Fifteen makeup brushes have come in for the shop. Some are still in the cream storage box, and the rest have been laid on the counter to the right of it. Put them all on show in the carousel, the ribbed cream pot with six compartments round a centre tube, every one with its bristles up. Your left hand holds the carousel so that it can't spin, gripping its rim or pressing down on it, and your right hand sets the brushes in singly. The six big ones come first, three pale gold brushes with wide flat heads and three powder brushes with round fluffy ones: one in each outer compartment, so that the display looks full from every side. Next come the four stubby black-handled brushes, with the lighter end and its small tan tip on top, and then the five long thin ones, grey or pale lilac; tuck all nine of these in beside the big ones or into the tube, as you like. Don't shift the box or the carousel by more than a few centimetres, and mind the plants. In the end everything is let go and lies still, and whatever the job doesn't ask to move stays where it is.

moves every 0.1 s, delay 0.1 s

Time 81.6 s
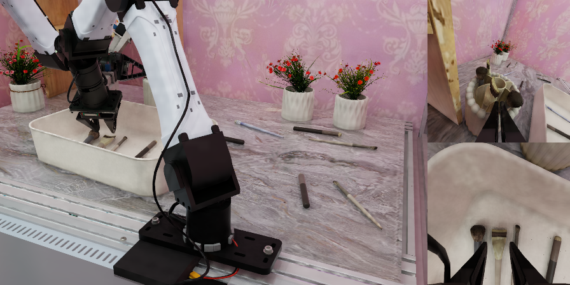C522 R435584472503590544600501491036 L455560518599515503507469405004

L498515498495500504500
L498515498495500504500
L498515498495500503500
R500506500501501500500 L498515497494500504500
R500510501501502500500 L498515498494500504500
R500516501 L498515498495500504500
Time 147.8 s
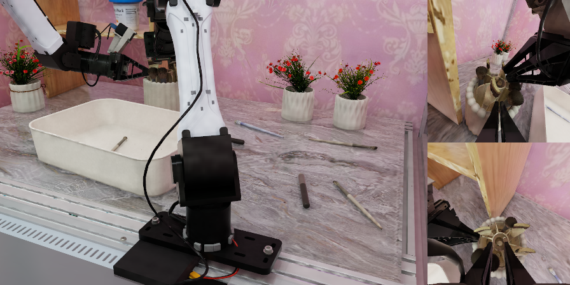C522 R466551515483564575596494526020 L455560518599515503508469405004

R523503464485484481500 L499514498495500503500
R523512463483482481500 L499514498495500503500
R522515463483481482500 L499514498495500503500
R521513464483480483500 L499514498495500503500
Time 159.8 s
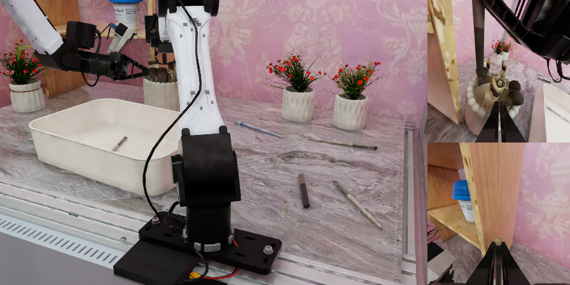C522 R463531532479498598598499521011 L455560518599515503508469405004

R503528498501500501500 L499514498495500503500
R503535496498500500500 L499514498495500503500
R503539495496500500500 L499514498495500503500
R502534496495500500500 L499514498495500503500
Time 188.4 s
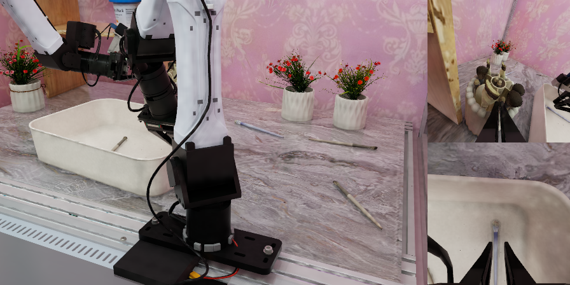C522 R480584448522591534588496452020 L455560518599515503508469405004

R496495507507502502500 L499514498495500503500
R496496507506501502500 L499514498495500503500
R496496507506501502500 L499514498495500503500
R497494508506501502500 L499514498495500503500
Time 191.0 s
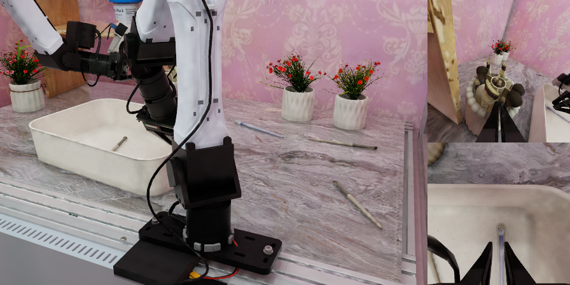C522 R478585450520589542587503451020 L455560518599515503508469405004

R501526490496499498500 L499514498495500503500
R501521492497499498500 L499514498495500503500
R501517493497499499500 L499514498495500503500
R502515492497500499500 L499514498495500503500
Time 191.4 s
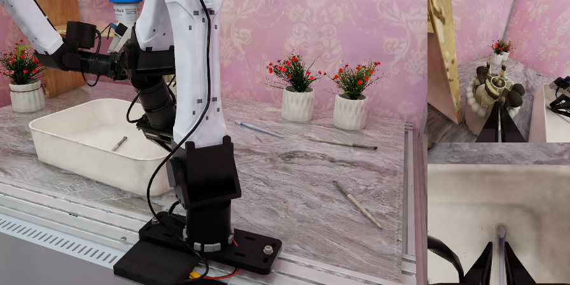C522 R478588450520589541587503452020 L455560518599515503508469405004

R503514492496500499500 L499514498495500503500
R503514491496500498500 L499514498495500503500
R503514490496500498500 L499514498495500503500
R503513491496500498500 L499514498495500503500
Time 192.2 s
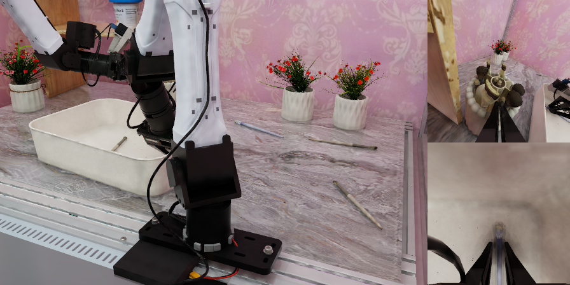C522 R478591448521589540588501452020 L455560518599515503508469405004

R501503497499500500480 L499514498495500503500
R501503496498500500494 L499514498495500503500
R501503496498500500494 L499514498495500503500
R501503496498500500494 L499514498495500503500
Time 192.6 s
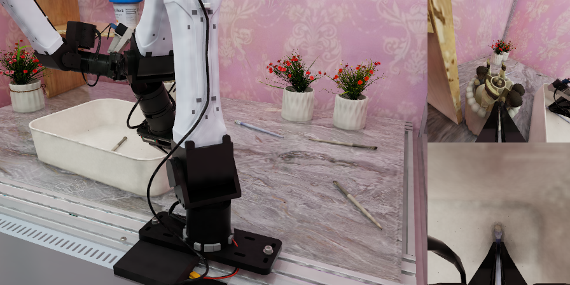C522 R478591449521589540588501452007 L455560518599515503508469405004

R502486495496497499494 L499514498495500503500
R502469494495494499494 L499514498495500503500
R500449508497489501494 L499514498495500503500
R497430527502485504494 L499514498495500503500
R495423547507482505494 L499514498495500503500
R495426551508480505494 L499514498495500503500
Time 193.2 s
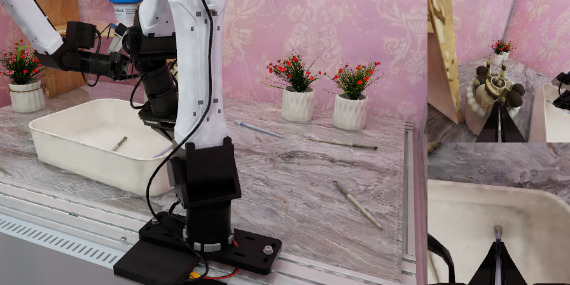C522 R479580452517591538591500458007 L455560518599515503508469405004

R496433551508478503494 L499514498495500503500
R496438552508476502494 L499514498495500503500
R496443555508475500494 L499514498495500503500
R495444556509474499494 L499514498495500503500
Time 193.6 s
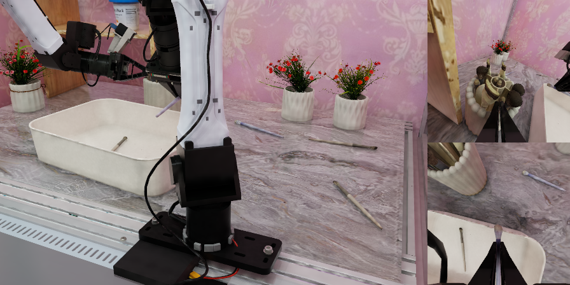C522 R480559471506588548597507476007 L455560518599515503508469405004

R495444558511473498494 L499514498495500503500
R495443559513472497494 L499514498495500503500
R495446556514474497494 L499514498495500503500
R495449554515475496494 L499514498495500503500
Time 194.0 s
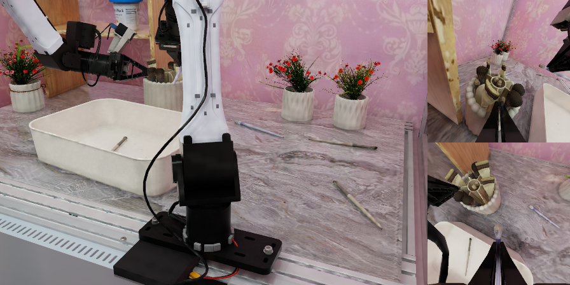C522 R480545490496583556600506498007 L455560518599515503508469405004

R495458541512480497494 L499514498495500503500
R495466529510484497494 L499514498495500503500
R496472519508488498494 L499514498495500503500
R496475514508490499494 L499514498495500503500
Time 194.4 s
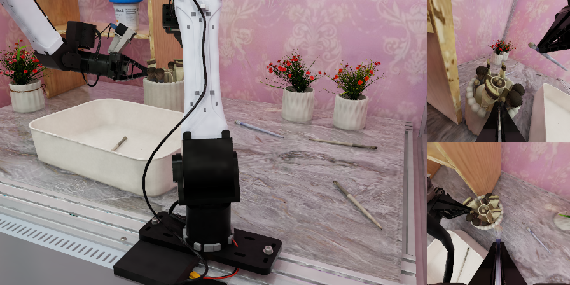C522 R480539501490579560599502513007 L455560518599515503508469405004

R497475514508492500494 L499514498495500503500
R498475514508493500494 L499514498495500503500
R498475513508495500494 L499514498495500503500
R498475512508496500494 L499514498495500503500
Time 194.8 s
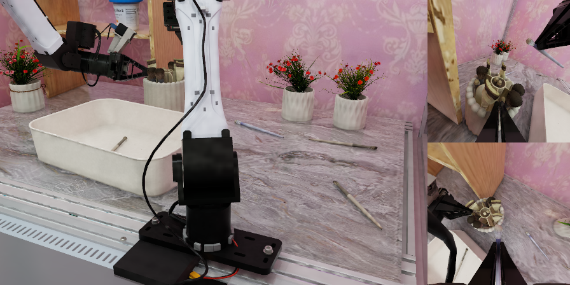C522 R480538504488578561598501518007 L455560518599515503508469405004

R498475512508496500494 L499514498495500503500
R499475514508496501494 L499514498495500503500
R499476512508496501494 L499514498495500503500
R499478509507497501494 L499514498495500503500
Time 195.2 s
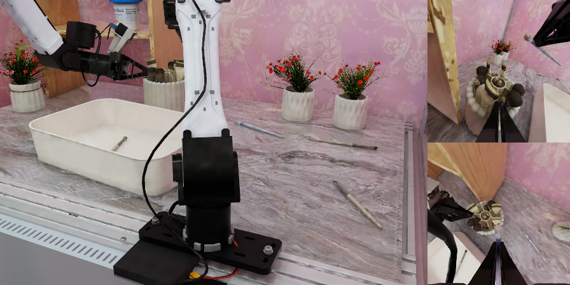C522 R480537505487578562598501519007 L455560518599515503508469405004

R498478507507497501494 L499514498495500503500
R498478506507497501494 L499514498495500503500
R498478507507497501494 L499514498495500503500
R498478507507497501494 L499514498495500503500
R498480506506498501494 L499514498495500503500
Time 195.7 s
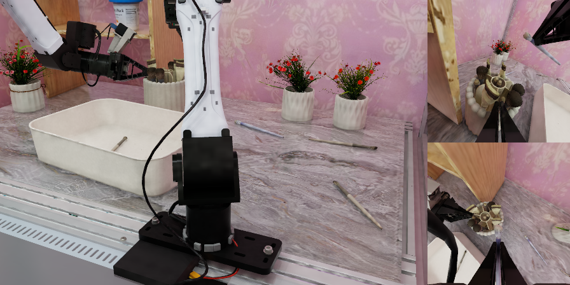C522 R480535506486576563598501520007 L455560518599515503508469405004

R499486504505499501494 L499514498495500503500
R499492502 L499514498495500503500
R500495501 L499514498495500503500
R500496501 L499514498495500503500
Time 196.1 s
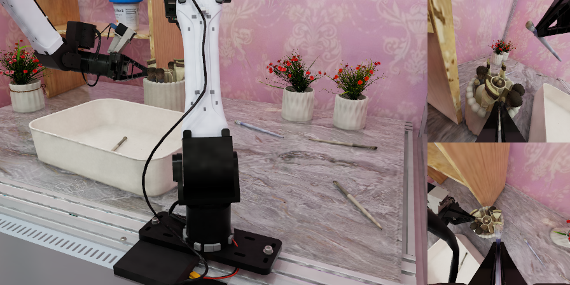C522 R479533507485574565598501522007 L455560518599515503508469405004

R501497500 L499514498495500503500
R500497499 L499514498495500503500
R500498499 L499514498495500503500
R501499498 L499514498495500503500
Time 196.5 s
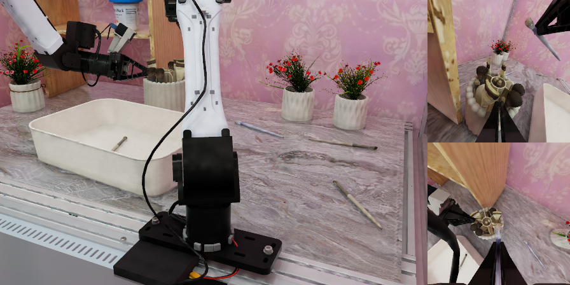C522 R479532508485574566598500522007 L455560518599515503508469405004

R500499498 L499514498495500503500
R500499498 L499514498495500503500
R500496498 L499514498495500503500
R500496499 L499514498495500503500
R500496499 L499514498495500503500
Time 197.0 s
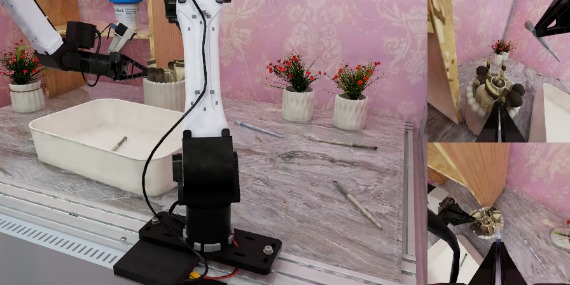C522 R479533507485574566598501522007 L455560518599515503508469405004

L499514498495500503500
L499514498495500503500
L499514498495500503500
L499514498495500503500
R498492511508501499509 L499514498495500503500
R496484522516503499500 L499514498495500503500
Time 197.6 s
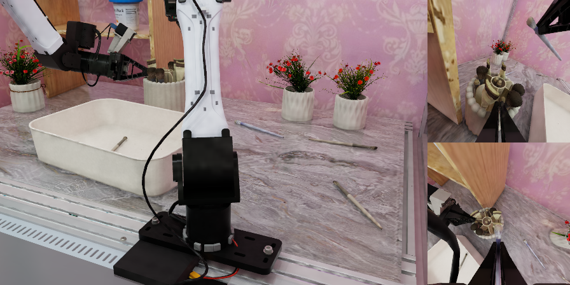C522 R479532508485573567598500522007 L455560518599515503508469405004

R492478531523504499500 L499514498495500503500
R488474536528504500500 L499514498495500503500
R483471538531504501500 L499514498495500503500
R483469538533505502500 L499514498495500503500
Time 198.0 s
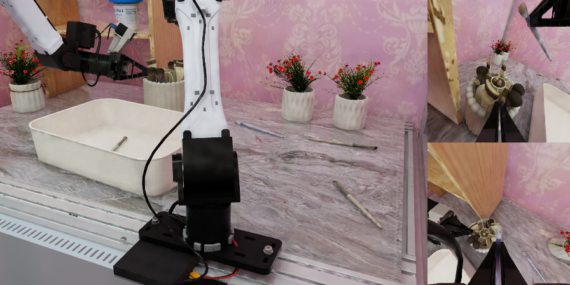C522 R477530515488559580598495519007 L455560518599515503508469405004

R484467539534506503500 L499514498495500503500
R485465539534507505500 L499514498495500503500
R485468539534507506500 L499514498495500503500
R485478539532507507500 L499514498495500503500
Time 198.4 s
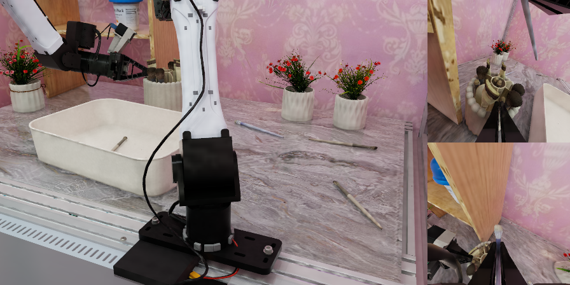C522 R472519525490530595599492513007 L455560518599515503508469405004

R484495539527507508500 L499514498495500503500
R484505538524507508500 L499514498495500503500
R485509534520505507500 L499514498495500503500
R486505529517504506500 L499514498495500503500
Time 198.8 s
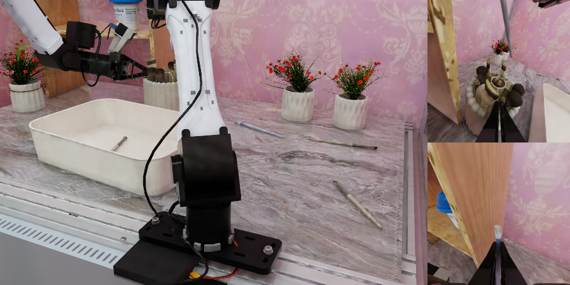C522 R468520534493510599600495507007 L455560518599515503508469405004

R491502518513503505500 L499514498495500503500
R495504509510502504500 L499514498495500503500
R497512504506502503500 L499514498495500503500
R497524503503501502500 L499514498495500503500
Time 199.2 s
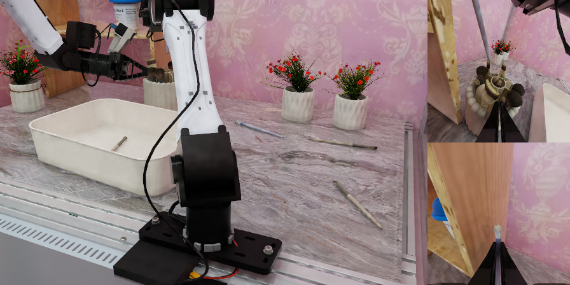C522 R466520539495497600600497505007 L455560518599515503508469405004

R497536502 L499514498495500503500
R496541502 L499514498495500503500
R496542502 L499514498495500503500
R496542502 L499514498495500503500
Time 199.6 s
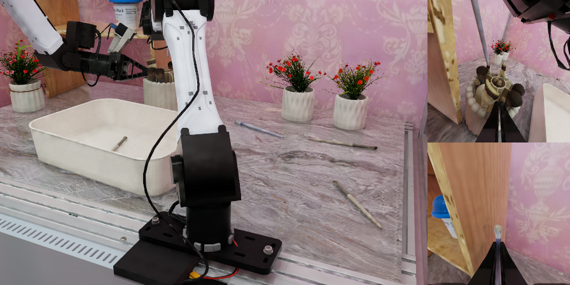C522 R466524538496494600600498504007 L455560518599515503508469405004

R497542502 L499514498495500503500
R497543501 L499514498495500503500
R497549498497500501500 L499514498495500503500
R497553496495500501500 L499514498495500503500
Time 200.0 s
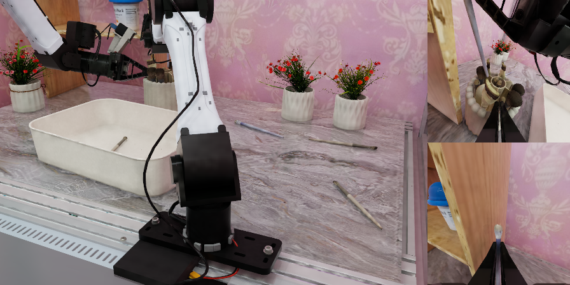C522 R466532536496495600600497504007 L455560518599515503508469405004

R497545498495501501500 L499514498495500503500
R496540494493501501500 L499514498495500503500
R497539491490501501500 L499514498495500503500
R498539489488501500500 L499514498495500503500
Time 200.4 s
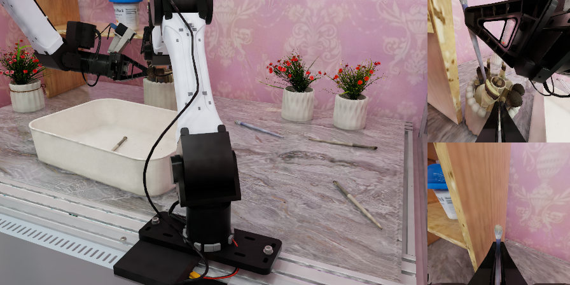C522 R466540534495499600600498505007 L455560518599515503508469405004

R499531488489501500500 L499514498495500503500
R500519489491501500500 L499514498495500503500
R500511489492501500500 L499514498495500503500
R500509490493501500500 L499514498495500503500
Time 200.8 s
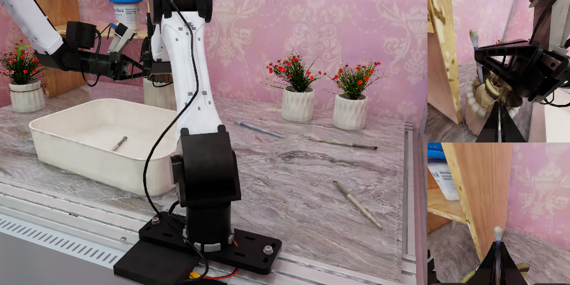C522 R466547531495508600600498505007 L455560518599515503508469405004

R500511491493501500500 L499514498495500503500
R499512493494501500500 L499514498495500503500
R499513492494501500500 L499514498495500503500
R498512491493501500500 L499514498495500503500
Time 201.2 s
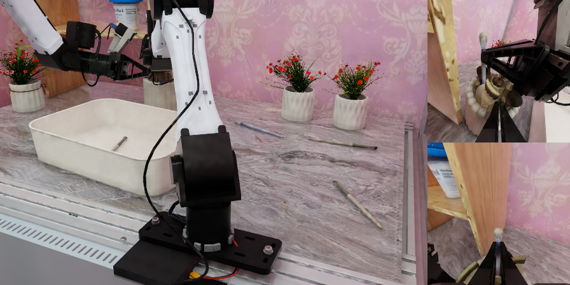C522 R466548529495511599600498505007 L455560518599515503508469405004

R498510492495501501500 L499514498495500503500
R498506495496501501500 L499514498495500503500
R498506497497501501500 L499514498495500503500
R497506498 L499514498495500503500
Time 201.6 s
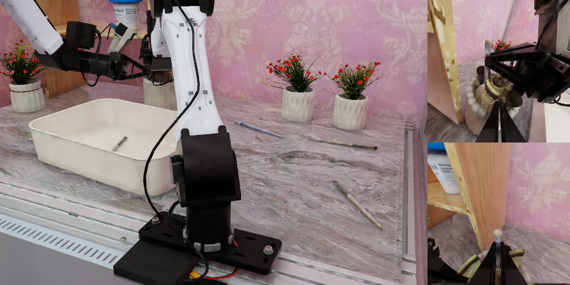C522 R466549527496514599600498505007 L455560518599515503508469405004

R497506498 L499514498495500503500
R497506498 L499514498495500503500
R497505498 L499514498495500503500
R498504499 L499514498495500503500
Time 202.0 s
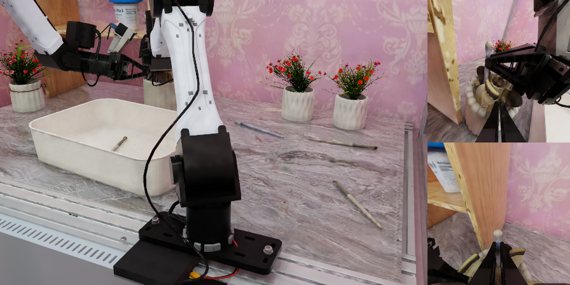C522 R466550527496515599600499504007 L455560518599515503508469405004

R499503499 L499514498495500503500
R499503499 L499514498495500503500
R499503499 L499514498495500503500
R499503499 L499514498495500503500
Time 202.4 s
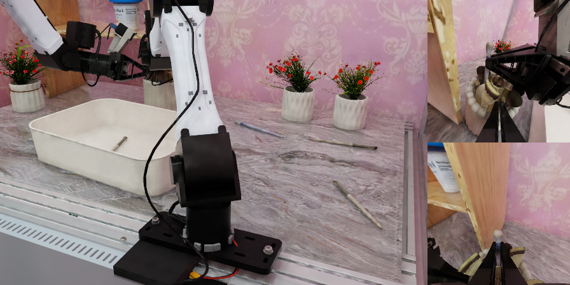C522 R466550527497516599600499503007 L455560518599515503508469405004

R499503500 L499514498495500503500
R499502500 L499514498495500503500
R499503500 L499514498495500503500
R499502500 L499514498495500503500
R499502500 L499514498495500503500
R500502500 L499514498495500503500
R500502500 L499514498495500503500
R500502500 L499514498495500503500
R500502500 L499514498495500503500
R500502500500500499514 L499514497495500503500
R500502500500500499509 L499514498495500503500
R500502500 L499514498495500503500
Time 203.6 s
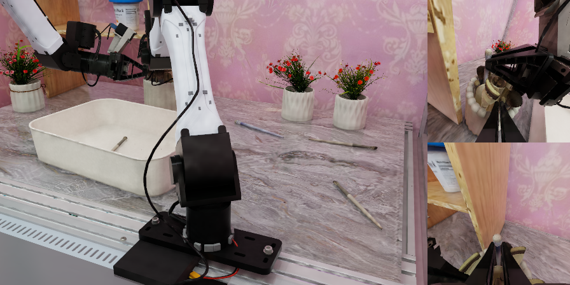C522 R466550527497516599600499503019 L455560518599515503508469405004

R500502500 L499514498495500503500
R501502500 L499514498495500503500
R501502500 L499514498495500503500
R501502500 L499514498495500503500
R501492494496500500500 L499514498495500503500
R501483488493500501500 L499514498495500503500
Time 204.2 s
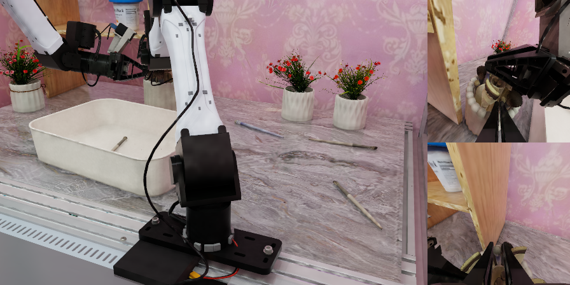C522 R466550526497516599600499504017 L455560518599515503508469405004

R497483476488501503500 L499514498495500503500
R493479468487501506500 L499514497495500503500
R489487463485501508500 L499514497495500503500
R489499461483502509500 L499514498495500503500
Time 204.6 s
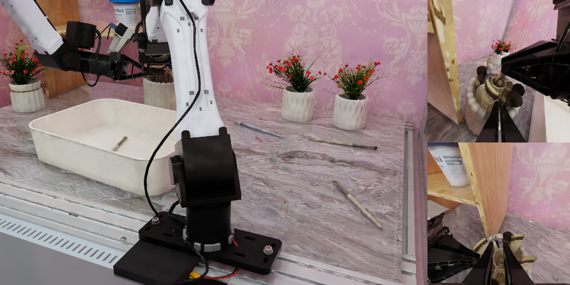C522 R463547517494531595600501505017 L455560518599515503508469405004

R490512461481504508500 L499514498495500503500
R490520461479505507500 L499514498495500503500
R490521462480506506500 L499514498495500503500
R491518463481506506500 L499514498495500503500
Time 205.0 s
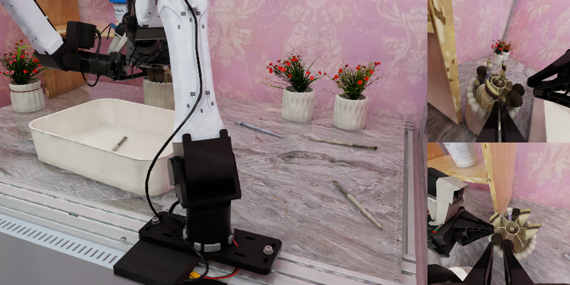C522 R457553505493550586600508504017 L455560518599515503508469405004

R492516464482507505505 L499514498495500503500
R492516465482507504505 L499514497495500503500
R492517465482508503500 L499514497495500503500
R492517466483508502500 L499514498495500503500
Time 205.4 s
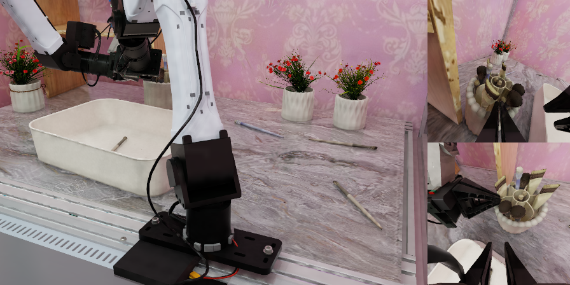C522 R453562492494568573599510499021 L455560518599515503508469405004

R492515469484508501500 L499514498495500503500
R491513471485509501500 L499514498495500503500
R491514474486509499500 L499514498495500503500
R490518476487509498500 L499514498495500503500
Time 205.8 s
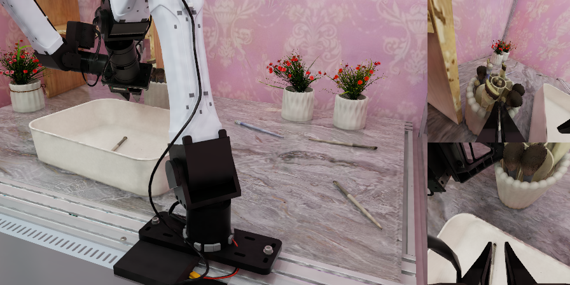C522 R449569481497579561599509494021 L455560518599515503508469405004

R495515485491508498500 L499514498495500503500
R497520488491508497500 L499514498495500503500
R497518491492508497500 L499514498495500503500
R495517493493507497500 L499514498495500503500
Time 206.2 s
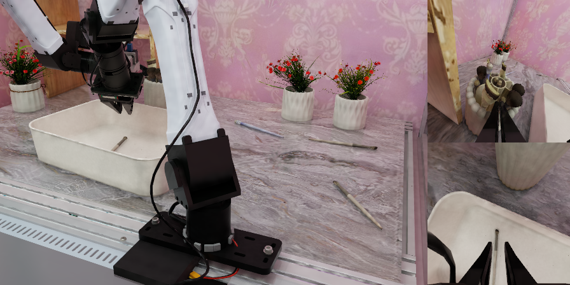C522 R446575473502587550599505488021 L455560518599515503508469405004

R496510497496506498500 L499514498495500503500
R498508500498505498500 L499514497495500503500
R498507503499505498500 L499514498495500503500
R497508504500504498500 L499514498495500503500
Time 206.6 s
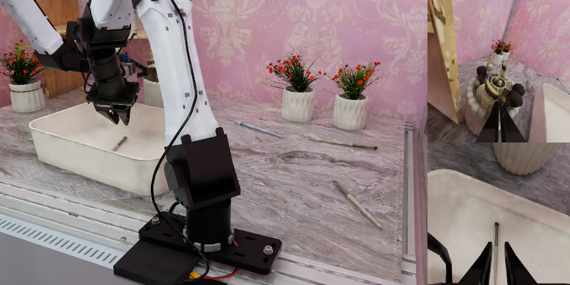C522 R445579470504589545599503485021 L455560518599515503508469405004

R496508504500503498500 L499514498495500503500
R497507505501503498500 L499514497495500503500
R498506505501503499500 L499514498495500503500
R499507505501503498500 L499514498495500503500
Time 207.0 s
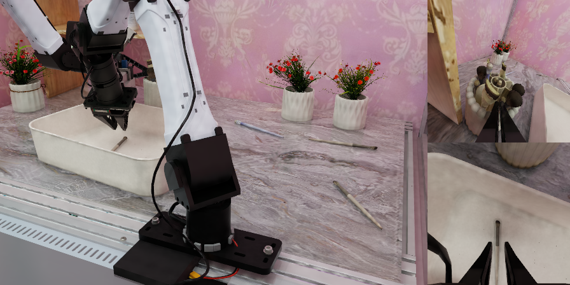C522 R444582469505590543599502485021 L455560518599515503508469405004

R500507505 L499514498495500503500
R500506505 L499514498495500503500
R500504506 L499514498495500503500
R501503506 L499514498495500503500
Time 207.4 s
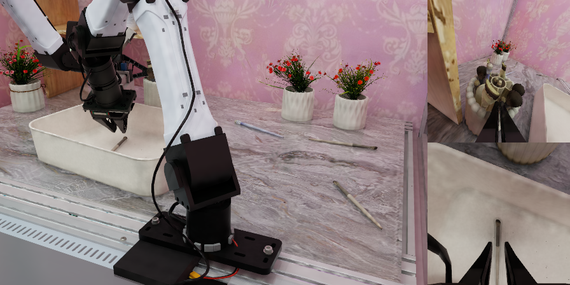C522 R443583469506590542599501484021 L455560518599515503508469405004

R501503506 L499514498495500503500
R501503506 L499514498495500503500
R501503506 L499514498495500503500
R500503506 L499514498495500503500
R499500505 L499514497495500503500
R499498504 L499514498495500503500
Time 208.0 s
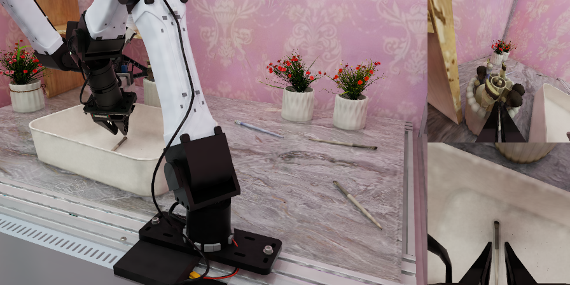C522 R444585469508590542598500483021 L455560518599515503508469405004

R498496504 L499514497495500503500
R498496503 L499514498495500503500
R498496502 L499514498495500503500
R499498501 L499514498495500503500
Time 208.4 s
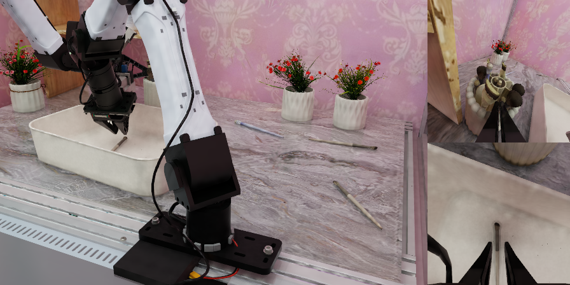C522 R444584470508590544598500482021 L455560518599515503508469405004

L499514498495500503500
L499514498495500503500
L499514498495500503500
R499504501 L499514498495500503500
R498509502500499501500 L499514498495500503500
R498515502 L499514498495500503500
R499520500 L499514497495500503500
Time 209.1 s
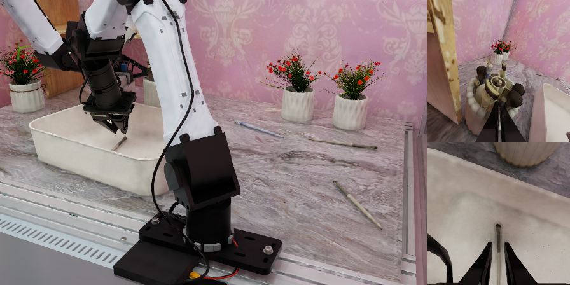C522 R443585471507589545598501482021 L455560518599515503508469405004

R501522498 L499514497495500503500
R502522495 L499514498495500503500
R503518494497499499500 L499514498495500503500
R503515494497499499500 L499514498495500503500
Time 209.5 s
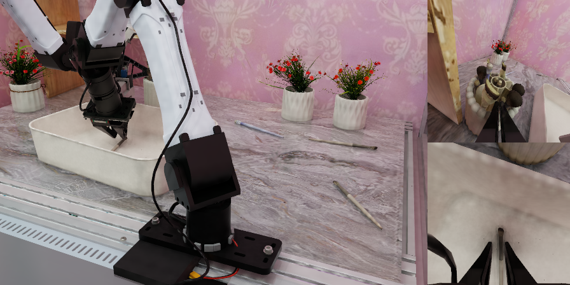C522 R443589472507589545598502482021 L455560518599515503508469405004

R503512494 L499514498495500503500
R503511494 L499514497495500503500
R504510494497499499500 L499514498495500503500
R504511494497499499500 L499514498495500503500
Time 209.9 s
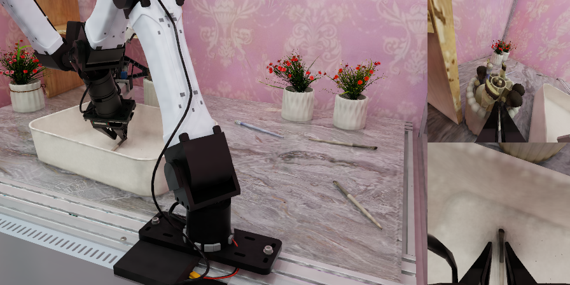C522 R442589472507589545598502482021 L455560518599515503508469405004

R503509494497499499500 L499514498495500503500
R502506496 L499514498495500503500
R501504497499499500479 L499514498495500503500
R501504497499499500479 L499514498495500503500
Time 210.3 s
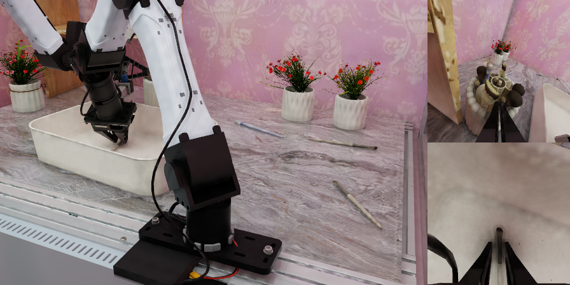C522 R443591471507589545598501482006 L455560518599515503508469405004

R502504497498500499494 L499514497495500503500
R502504496498500499495 L499514498495500503500
R502504496498500499495 L499514498495500503500
R502504496498500499495 L499514497495500503500
R504486496497497499495 L499514498495500503500
R506469495496495499495 L499514498495500503500
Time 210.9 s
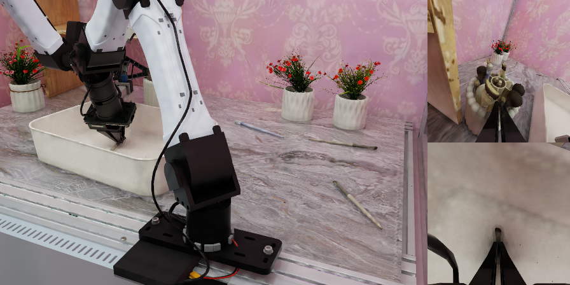C522 R443591471507589545598501483006 L455560518599515503508469405004

R511448503498491500495 L499514498495500503500
R515427514502489503495 L499514498495500503500
R510431520506491505495 L499514497495500503500
R512425528510491506495 L499514498495500503500
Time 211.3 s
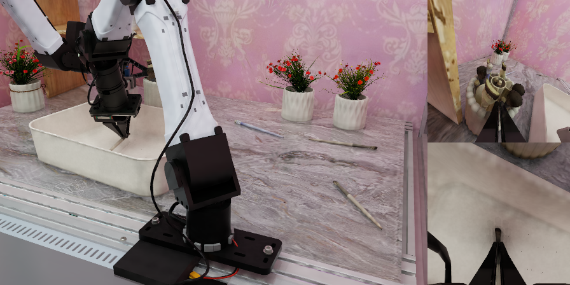C522 R448581472504592540599500490006 L455560518599515503508469405004

R517428530510489505495 L499514498495500503500
R524425535511487505495 L499514498495500503500
R518435529511490504495 L499514498495500503500
R519431530513490504495 L499514497495500503500
